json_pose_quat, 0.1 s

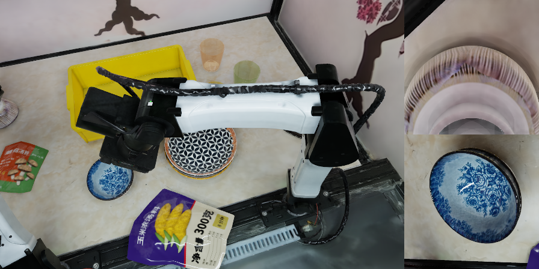R 163 86 182, 17 43 -89, -34 -82 -46, 45. L 523 462 64, 25 23 -94, 73 -69 2, 45. Camera -112 -12 711, 48 -15 -87, -29 -96 0
{"right": {"position": [0.163, 0.086, 0.182], "rotation": [0.233, -0.952, 0.192, -0.045], "gripper": 0.045}, "left": {"position": [0.523, 0.462, 0.064], "rotation": [0.056, -0.904, -0.392, -0.160], "gripper": 0.045}}

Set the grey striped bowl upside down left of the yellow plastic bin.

{"right": {"gripper": 0.046}, "left": {"position": [0.511, 0.460, 0.064], "rotation": [0.062, -0.907, -0.392, -0.139], "gripper": 0.000}}
